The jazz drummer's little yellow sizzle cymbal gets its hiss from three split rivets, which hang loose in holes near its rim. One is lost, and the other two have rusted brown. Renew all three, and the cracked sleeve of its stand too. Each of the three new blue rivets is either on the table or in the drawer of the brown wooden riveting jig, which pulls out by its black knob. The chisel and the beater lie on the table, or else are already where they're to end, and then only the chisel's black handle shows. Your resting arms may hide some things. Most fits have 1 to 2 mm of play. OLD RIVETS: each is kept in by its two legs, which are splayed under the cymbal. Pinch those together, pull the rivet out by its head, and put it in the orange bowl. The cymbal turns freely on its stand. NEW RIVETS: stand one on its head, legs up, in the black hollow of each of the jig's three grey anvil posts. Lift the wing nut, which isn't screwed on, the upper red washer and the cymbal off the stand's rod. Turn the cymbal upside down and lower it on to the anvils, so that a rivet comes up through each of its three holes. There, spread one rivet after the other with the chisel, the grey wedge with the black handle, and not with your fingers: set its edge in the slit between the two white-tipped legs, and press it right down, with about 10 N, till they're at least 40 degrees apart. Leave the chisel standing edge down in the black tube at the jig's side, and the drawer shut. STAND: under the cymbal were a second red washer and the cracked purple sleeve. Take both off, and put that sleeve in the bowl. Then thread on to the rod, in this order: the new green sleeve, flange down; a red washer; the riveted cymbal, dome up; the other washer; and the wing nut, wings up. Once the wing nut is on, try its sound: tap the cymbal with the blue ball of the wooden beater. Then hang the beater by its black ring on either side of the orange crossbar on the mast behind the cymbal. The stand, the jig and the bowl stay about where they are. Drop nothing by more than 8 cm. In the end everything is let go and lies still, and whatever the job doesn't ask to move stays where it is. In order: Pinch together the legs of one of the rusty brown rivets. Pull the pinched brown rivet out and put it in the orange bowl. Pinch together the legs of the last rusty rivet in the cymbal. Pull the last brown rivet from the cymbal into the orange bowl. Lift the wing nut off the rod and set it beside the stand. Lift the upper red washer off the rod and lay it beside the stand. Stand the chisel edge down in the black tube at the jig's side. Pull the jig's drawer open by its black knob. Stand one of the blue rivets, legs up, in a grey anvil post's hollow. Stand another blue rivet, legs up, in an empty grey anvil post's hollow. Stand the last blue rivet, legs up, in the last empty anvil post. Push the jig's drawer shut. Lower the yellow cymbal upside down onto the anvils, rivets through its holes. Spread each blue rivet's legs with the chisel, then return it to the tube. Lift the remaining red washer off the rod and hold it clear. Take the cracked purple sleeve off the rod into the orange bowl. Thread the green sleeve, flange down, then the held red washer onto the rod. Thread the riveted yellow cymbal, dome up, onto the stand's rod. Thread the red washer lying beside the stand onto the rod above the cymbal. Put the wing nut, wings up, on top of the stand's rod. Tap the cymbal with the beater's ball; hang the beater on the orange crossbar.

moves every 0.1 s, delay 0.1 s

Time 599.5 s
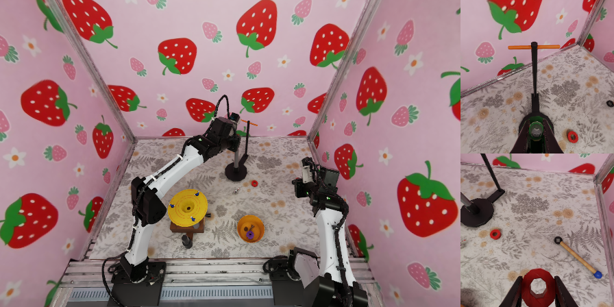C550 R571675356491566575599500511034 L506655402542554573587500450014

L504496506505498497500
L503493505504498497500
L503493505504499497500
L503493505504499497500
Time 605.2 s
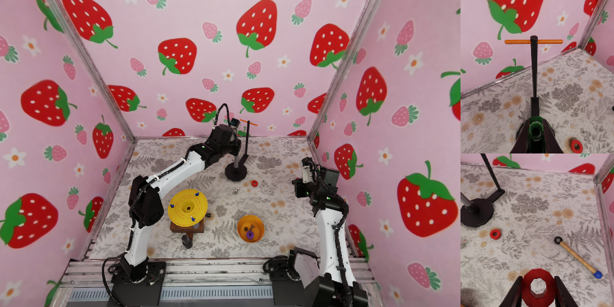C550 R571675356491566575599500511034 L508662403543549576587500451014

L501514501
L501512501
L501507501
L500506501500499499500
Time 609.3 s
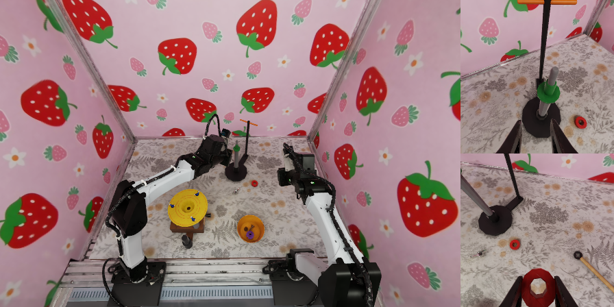C550 R554670366487569571598500517034 L496668394540554574588499453031

R472480527 L456496482500494500500
R478485521 L466488487502495499500
R480486521500503501500 L469483489503495497500
R478485522500503500500 L467484488503495497500
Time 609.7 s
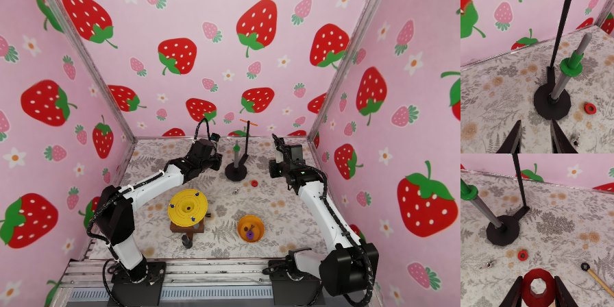C550 R546666373487568572598500518034 L485671389535557574590500457031

R471482526 L458491484501494499500
R477487519 L467489488502495499500
R479489517499503500500 L469489488502496499500
R478489519498503500500 L467493485501496499500
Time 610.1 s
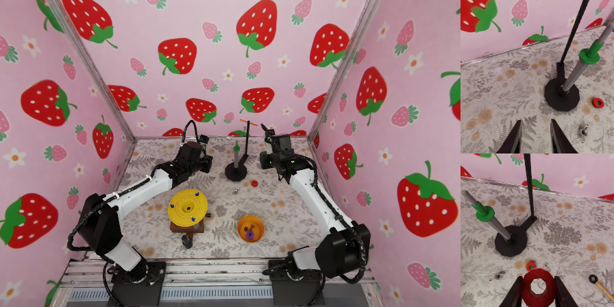C550 R537661380486568572598500519034 L474670385532557576593499462031

R470486524 L459498482500496500500
R476490518498501500500 L467494486501497500500
R477492516 L469493485501497500500
R477491517498502499500 L468496483500497500500
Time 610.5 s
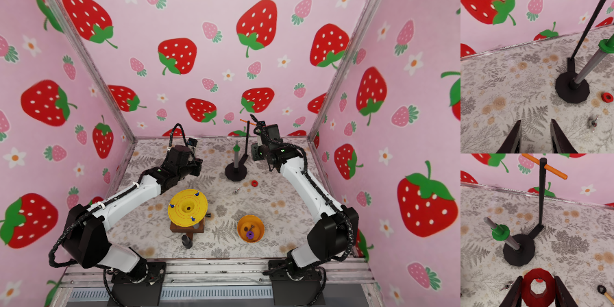C550 R528657387485569571598501520034 L462670381527557577595498468031

R470488522498501499500 L460502480498497501500
R476492517 L468500484499498502500
R477494516497501498500 L469500483499498502500
R477494516497501498500 L468501481499499502500
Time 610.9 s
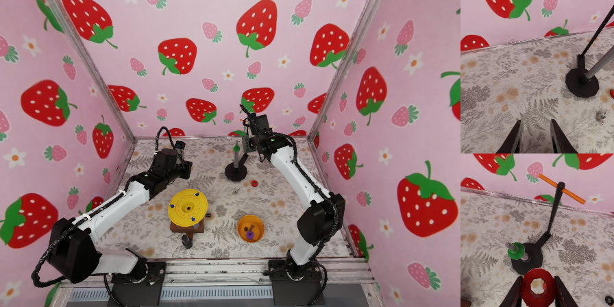C550 R519653394484569571598501521034 L451670377524558578596497473031

R470491521497501498500 L460505478497498503500
R476496515497501498500 L469502482498499503500
R482507510496501498500 L471502482498499503500
R487515506496502498500 L470505481498500503500
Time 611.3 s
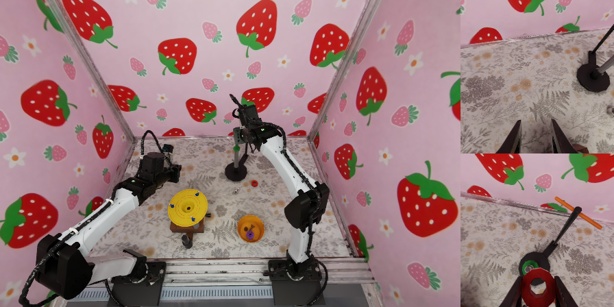C550 R511649400483568571597502522034 L440671373520559578597497478031

R486516509497502498500 L461508478497498503500
R487513509 L471505482498500503500
R491512506 L473503482498500503500
R496510503 L472505481497501503500
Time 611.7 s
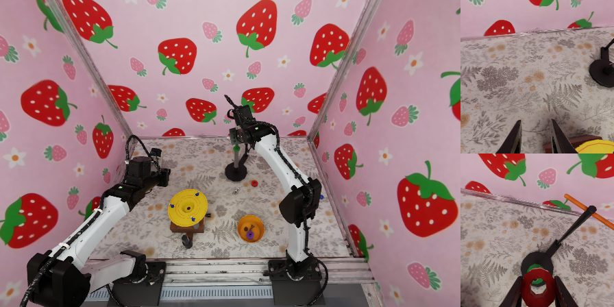C550 R507653402483571569597501522034 L428672368515561578598498483031

R497510502 L463508477497499503500
R497510502 L473506480497501503500
R497508502 L475506480497502502500
R497502502 L475506481497502502500
